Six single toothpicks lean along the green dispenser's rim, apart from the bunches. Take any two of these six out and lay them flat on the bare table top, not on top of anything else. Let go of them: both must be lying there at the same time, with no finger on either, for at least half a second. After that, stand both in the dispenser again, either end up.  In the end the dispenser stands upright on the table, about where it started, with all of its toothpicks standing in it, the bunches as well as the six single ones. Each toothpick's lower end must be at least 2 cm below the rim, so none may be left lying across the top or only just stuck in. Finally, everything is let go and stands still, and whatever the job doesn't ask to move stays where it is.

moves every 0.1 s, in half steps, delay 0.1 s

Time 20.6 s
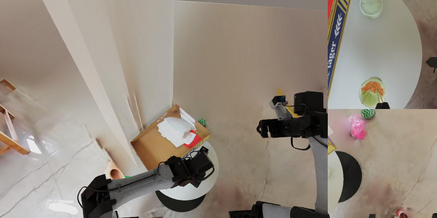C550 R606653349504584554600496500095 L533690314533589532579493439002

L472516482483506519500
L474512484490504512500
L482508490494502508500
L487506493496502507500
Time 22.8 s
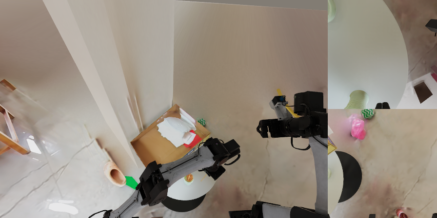C550 R606653349504584554600496500095 L550701316508600503564497424002

L510596488488512517500
L505574487491508514500
L503560489493506510500
L507552490494504508500
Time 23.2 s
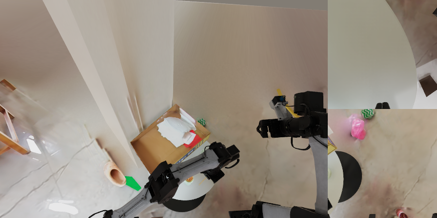C550 R606653349504584554600496500095 L551714316499600497561498421002

L506546492494504506500
L506542492494504506500
L500530489494502506514
L500524489497502506510
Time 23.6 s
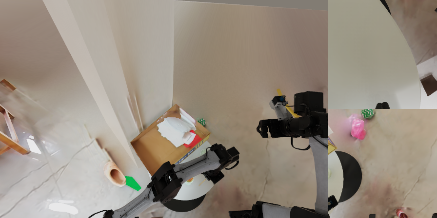C550 R606653349504584554600496500095 L552719316497600496560498420005

L499518487497502506500
L500512489
L499510490
L497512489
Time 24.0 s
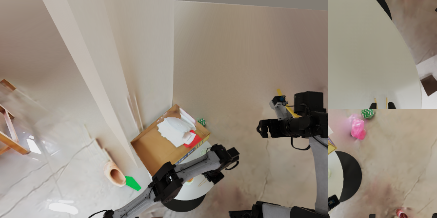C550 R606653349504584554600496500095 L552720316497600495560498420013

L496512490
L493484490500500500507
L492454488503500494507
L481436483504500490511
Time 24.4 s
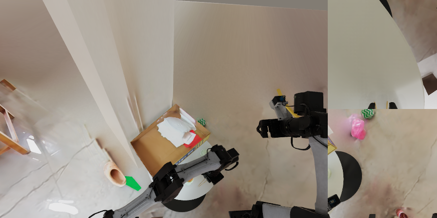C550 R606653349504584554600496500095 L551722315494600494560499420017

L477410478509500483507
L493412487510500479500
L513430499512500478500
L521460505509500483500
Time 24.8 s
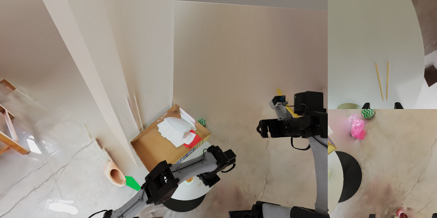C550 R606653349504584554600496500095 L545715312495600495559498419025

L510482502506500492500
L506484500504500493500
L507484499503500494500
L506480500503498494500
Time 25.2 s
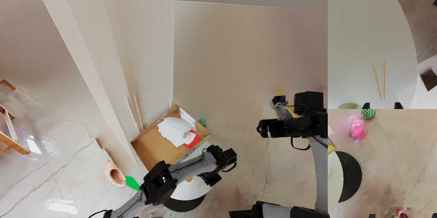C550 R606653349504584554600496500095 L547714312498600496559498419025

L507476502503498492500
L507478502504498493500
L504486502
hold
